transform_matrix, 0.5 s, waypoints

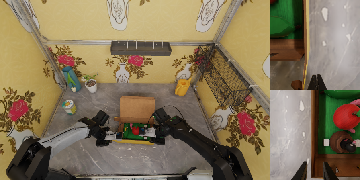R 214 -127 93, 4 38 -93, 100 -6 2, 24. L 213 118 56, -3 -37 -93, -100 8 0, 0. Camera -68 -16 845, 66 -2 -75, -2 -100 1
right matrix: 0.051 0.998 0.039 0.214 0.924 -0.062 0.377 -0.127 0.379 0.016 -0.925 0.093; gripper: 0.024
left matrix: -0.079 -0.996 -0.028 0.213 -0.925 0.084 -0.372 0.118 0.373 -0.004 -0.928 0.056; gripper: 0.000

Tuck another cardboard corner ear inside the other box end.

right matrix: 0.029 0.997 0.068 0.214 0.922 -0.053 0.383 -0.115 0.386 0.051 -0.921 0.069
